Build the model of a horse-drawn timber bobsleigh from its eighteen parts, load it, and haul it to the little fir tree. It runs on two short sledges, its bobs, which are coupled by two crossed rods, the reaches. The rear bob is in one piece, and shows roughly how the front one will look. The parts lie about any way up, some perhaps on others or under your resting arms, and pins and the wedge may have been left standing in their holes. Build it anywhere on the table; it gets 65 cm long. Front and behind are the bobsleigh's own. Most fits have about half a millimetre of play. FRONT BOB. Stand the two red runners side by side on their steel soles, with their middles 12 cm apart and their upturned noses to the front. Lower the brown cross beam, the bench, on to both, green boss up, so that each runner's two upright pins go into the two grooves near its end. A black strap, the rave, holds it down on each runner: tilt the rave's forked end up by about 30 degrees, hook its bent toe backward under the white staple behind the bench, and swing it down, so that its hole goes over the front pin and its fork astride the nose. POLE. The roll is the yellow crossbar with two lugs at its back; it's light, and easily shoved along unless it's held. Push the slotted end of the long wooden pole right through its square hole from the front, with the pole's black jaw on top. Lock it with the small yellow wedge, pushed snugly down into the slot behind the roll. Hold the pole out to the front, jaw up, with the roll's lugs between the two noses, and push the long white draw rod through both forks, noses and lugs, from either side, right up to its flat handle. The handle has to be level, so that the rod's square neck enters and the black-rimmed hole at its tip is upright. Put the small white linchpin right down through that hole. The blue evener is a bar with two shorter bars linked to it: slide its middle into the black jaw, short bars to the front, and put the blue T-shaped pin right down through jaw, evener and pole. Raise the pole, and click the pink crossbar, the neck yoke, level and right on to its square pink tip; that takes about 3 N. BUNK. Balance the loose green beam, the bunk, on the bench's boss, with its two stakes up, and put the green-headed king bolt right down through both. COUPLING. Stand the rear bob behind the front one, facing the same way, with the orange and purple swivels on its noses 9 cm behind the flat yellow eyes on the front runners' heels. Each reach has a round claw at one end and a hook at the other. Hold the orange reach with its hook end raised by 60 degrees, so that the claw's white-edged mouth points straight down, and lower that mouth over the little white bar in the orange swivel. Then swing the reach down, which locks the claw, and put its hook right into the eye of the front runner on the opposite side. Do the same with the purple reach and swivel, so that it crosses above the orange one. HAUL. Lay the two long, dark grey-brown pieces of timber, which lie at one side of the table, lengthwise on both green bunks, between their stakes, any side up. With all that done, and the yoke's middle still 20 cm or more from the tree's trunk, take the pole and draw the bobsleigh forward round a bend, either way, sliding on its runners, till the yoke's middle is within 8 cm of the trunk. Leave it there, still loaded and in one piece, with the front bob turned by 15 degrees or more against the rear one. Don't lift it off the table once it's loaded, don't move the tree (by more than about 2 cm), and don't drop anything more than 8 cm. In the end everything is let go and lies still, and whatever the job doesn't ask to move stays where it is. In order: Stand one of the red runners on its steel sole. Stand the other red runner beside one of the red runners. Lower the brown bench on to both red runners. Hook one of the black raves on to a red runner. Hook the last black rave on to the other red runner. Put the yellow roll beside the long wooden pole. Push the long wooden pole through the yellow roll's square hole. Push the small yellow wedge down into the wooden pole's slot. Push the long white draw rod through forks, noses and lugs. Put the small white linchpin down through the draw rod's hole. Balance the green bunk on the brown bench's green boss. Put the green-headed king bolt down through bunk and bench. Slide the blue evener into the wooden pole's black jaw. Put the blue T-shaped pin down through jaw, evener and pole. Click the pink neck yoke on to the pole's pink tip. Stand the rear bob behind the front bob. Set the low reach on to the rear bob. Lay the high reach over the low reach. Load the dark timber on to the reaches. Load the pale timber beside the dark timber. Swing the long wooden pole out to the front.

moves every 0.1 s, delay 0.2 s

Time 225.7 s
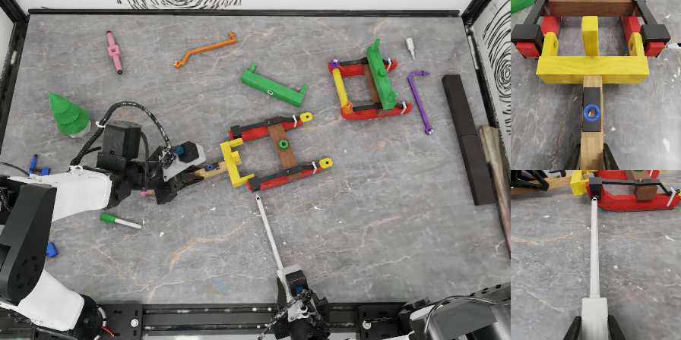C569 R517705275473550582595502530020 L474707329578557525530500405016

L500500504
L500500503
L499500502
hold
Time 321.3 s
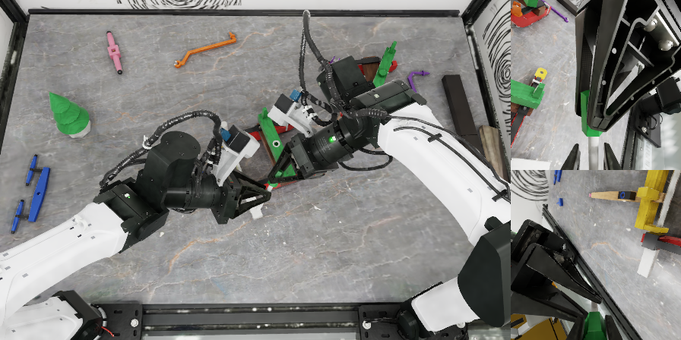C569 R510668313427564474555576534017 L507672308590542513537445425019

R504514534532494484490 L468498498477487501500
R504510545538494481490 L474513498466481501500
R506508552541494479490 L478526498457476502500
R507503555541495478490 L481533498451472501500
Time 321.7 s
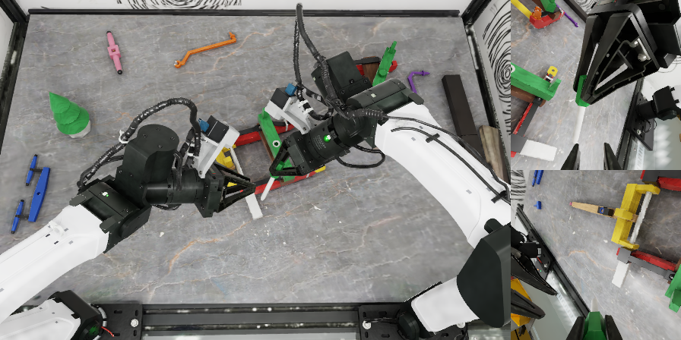C569 R511671319436576486560560552017 L500668310589542518543437435019

R507498555540496478490 L480535501449468501500
R505494550536498481490 L479536503449465501500
R503491545532499485490 L479538504450464501500
R503500532522500490490 L480537502455467501500
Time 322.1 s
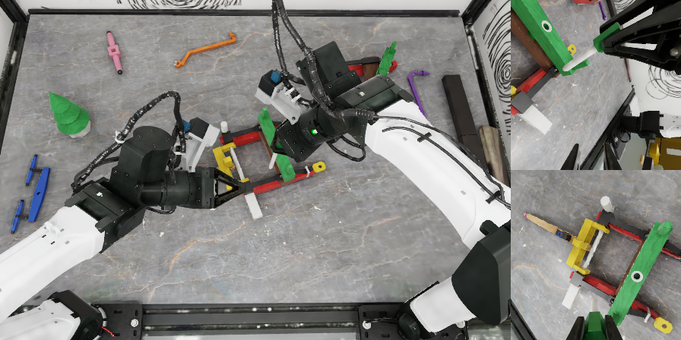C569 R512673332453587513564525573017 L495674311585549520553418478019

R502509521514501494490 L480535501459469502500
R501510513508501497490 L483529499468475502500
R501510507504501498490 L485524498475480502500
R499505505503501499490 L488521496483487502500
